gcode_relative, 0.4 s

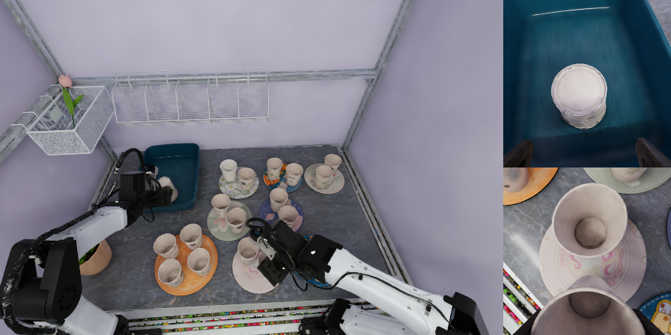R 169 -118 114, 27 33 -90, 73 -68 -3, 69. L 450 264 110, 73 -7 -68, -8 -100 2, 84. Camera -63 -49 818, 65 -4 -76, -6 -100 0

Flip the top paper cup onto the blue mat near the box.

T1 G91 G1 X0.1 Y0.3 Z0.5 A-0.1 B0.1 C-0.1 S63.4
T2 G91 G1 X-0.6 Y0.2 Z-0.3 A-0.1 B0.2 C0.1 S83.6
